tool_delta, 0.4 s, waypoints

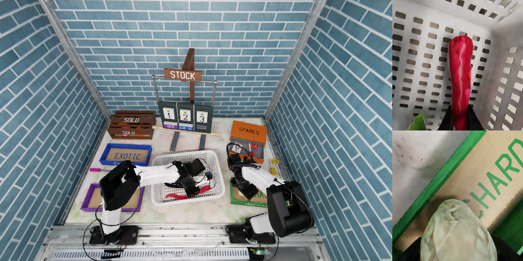R 256 853 319, 32 95 0, 57 -19 -80, 82. L 3 868 315, 31 95 -5, 38 -17 -91, 16. Camera 893, 0 76 64, 100 -1 0

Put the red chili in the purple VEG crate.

R504501471501501499499 L505502476500500500495
